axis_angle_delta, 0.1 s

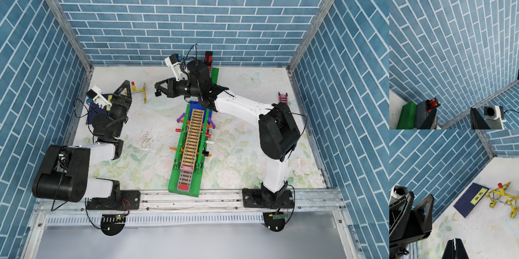R 374 130 266, 30 92 -25, 68 -40 -62, 4. L 362 245 281, 93 -21 30, -35 -33 88, 36. Camera -171 13 890, 49 -3 -87, -1 -100 2

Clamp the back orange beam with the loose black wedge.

right position: 0.0 -2.1 4.7; rotation: 1.00 0.02 0.08 12.4; gripper: 0.0
left position: -0.8 -3.5 0.0; rotation: 0.00 0.00 -1.00 5.7; gripper: 3.7
